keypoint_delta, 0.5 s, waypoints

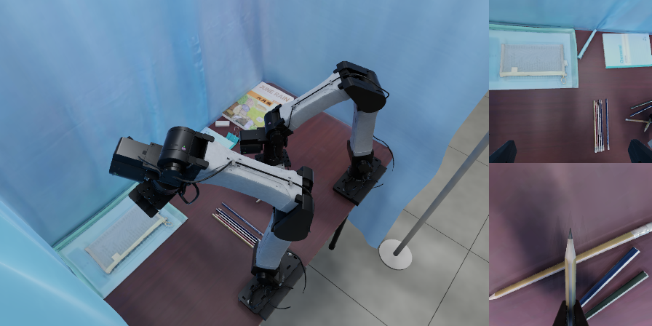R 76 968 676, 1 100 1, -97 1 -23, 6. L -190 668 443, -30 85 43, 66 -14 74, 94. Camera 1005, -1 80 60, 100 1 0

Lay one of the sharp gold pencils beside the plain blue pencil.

R489458482494501488505501507 L500500500503500503497501497
